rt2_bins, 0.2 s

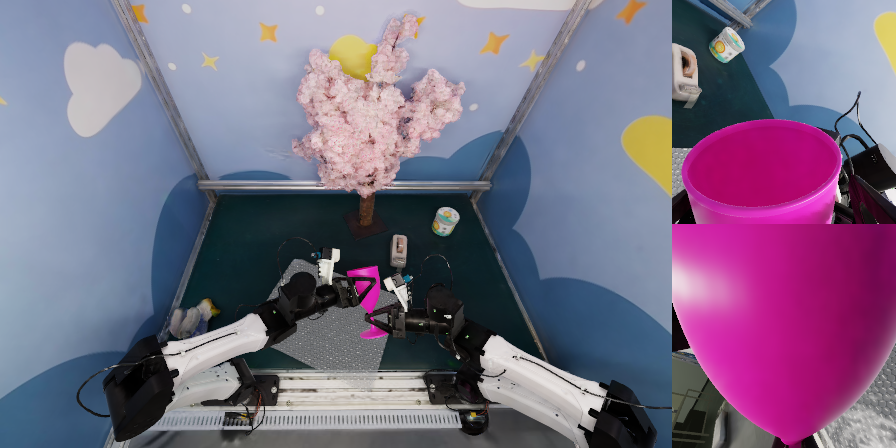R 136 -38 179, 16 96 -24, 55 -29 -78, 8. L 207 -18 235, 44 -89 -15, -44 -36 82, 94. Camera -123 59 874, 63 -1 -77, -1 -100 1

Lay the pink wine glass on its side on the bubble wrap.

0 128 128 128 128 128 128 254 129 125 125 130 129 126 0
